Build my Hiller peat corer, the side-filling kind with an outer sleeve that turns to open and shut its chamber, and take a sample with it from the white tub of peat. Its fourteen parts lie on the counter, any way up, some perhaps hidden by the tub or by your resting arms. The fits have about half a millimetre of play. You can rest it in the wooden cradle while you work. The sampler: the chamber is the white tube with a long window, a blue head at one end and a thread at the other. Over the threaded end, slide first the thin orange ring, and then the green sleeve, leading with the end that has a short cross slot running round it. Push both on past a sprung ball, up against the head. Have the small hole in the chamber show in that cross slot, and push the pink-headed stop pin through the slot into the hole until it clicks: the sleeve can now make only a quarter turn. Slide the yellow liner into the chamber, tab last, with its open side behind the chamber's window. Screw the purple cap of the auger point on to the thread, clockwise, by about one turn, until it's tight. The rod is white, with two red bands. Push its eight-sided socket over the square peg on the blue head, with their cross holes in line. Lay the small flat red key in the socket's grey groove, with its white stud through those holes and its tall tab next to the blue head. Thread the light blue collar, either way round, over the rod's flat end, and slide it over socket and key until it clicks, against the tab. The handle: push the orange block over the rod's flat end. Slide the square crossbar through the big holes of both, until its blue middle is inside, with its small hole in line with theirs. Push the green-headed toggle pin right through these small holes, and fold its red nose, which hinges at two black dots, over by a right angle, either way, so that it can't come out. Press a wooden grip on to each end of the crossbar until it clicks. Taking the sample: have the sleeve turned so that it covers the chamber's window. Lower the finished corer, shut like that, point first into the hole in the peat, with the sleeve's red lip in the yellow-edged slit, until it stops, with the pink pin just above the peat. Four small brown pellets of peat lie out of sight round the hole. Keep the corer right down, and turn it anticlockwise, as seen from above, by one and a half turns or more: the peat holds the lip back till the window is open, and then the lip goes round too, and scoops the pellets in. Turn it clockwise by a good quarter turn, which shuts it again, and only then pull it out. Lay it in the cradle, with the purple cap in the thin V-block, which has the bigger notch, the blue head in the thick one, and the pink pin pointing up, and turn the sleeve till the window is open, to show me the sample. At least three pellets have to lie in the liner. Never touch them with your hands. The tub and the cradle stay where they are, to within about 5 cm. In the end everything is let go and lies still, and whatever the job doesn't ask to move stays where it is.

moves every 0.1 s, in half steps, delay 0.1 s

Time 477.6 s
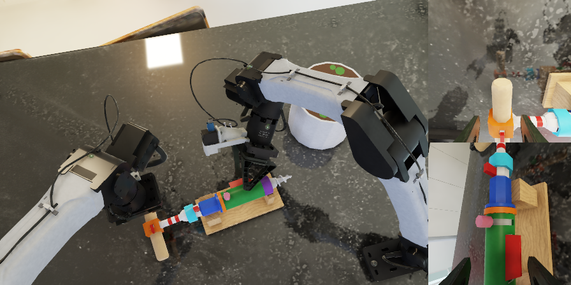C567 R499688302470559425477572566061 L448685291502600502595497531045

R491520482487502495500 L503524496496500499500
R490516478491502496500 L501524496
R490510476 L500524498
R491508474 L500524498
R491504472 L501520496
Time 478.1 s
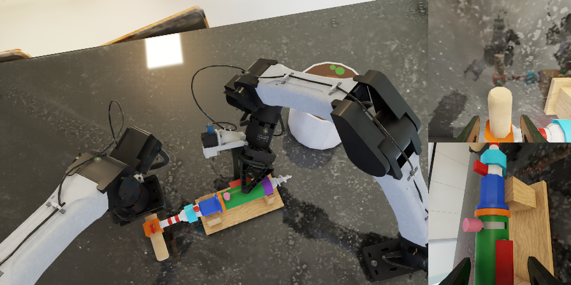C567 R498692301469555423479575562061 L448689291502600502595497530045

R491502472 L500518498
R491502472 L500518498
R491500472 L500520498
R493496474 L501516496
R494490480 L500510498
